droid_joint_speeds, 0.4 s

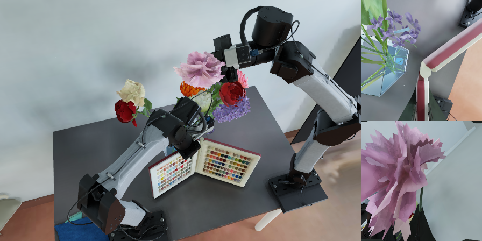R joints 54 93 128 -33 -39 -43, 154 81 591, -6 100 2, 72 2 69, 0. L joints -53 75 75 -70 7 17, 150 74 223, 11 -35 -93, -95 -32 1, 14. Camera -248 223 1001, 55 -16 -82, -28 -96 0

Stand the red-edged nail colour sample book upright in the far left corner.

[0.00, 0.00, 0.00, 0.00, 0.00, 0.00, 1.00, 0.00, 0.00, 0.01, -0.01, 0.00, 0.00, 1.00]
